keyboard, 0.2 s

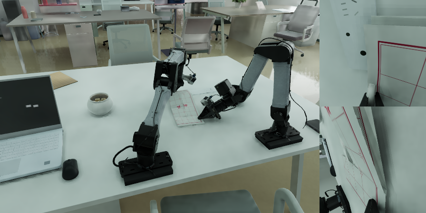R 213 617 888, -82 56 -11, 55 83 6, 0. L 93 572 1113, -7 96 26, 18 27 -95, 9. Camera 631, 0 53 85, 100 -1 0

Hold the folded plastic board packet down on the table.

R> w1 L> d1 r8 s8 k1 x9
